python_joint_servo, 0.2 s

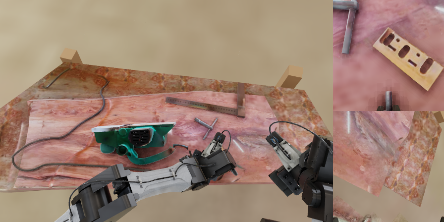R joints -14 43 56 -68 4 -53, 184 -369 222, 53 -21 -82, 47 -73 49, 92. L joints -68 136 98 -22 -24 -31, 268 -180 14, 55 -28 -79, -50 -86 -4, 9. Camera -12 -30 893, 47 -1 -88, -3 -100 0
right.servo_j([-0.250, 0.755, 0.976, -1.183, 0.069, -0.933])
right.gripper.move(0.092)
left.servo_j([-1.189, 2.369, 1.714, -0.384, -0.418, -0.535])
left.gripper.move(0.009)

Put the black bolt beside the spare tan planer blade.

left.servo_j([-1.195, 2.359, 1.709, -0.390, -0.373, -0.539])
left.gripper.move(0.000)
